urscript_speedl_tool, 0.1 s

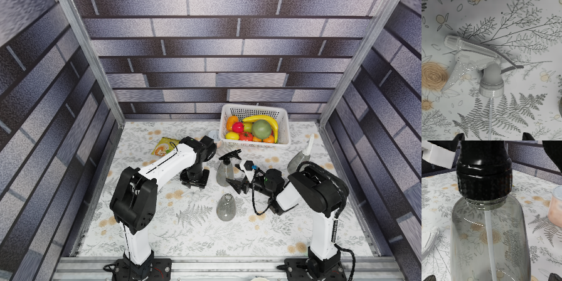R 101 794 468, -84 14 53, 54 3 84, 84. L -58 777 397, -2 100 -4, 98 1 -20, 46. Camera 884, 0 77 63, 100 0 0

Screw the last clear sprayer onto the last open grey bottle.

speedl(in_tool([-0.005, -0.058, -0.143, 0.28, -0.06, -0.02]), a=5) # right
rq_move(31) # right
speedl(in_tool([0.004, 0.002, 0.000, 0.00, 0.00, 0.00]), a=5) # left
rq_move(132) # left
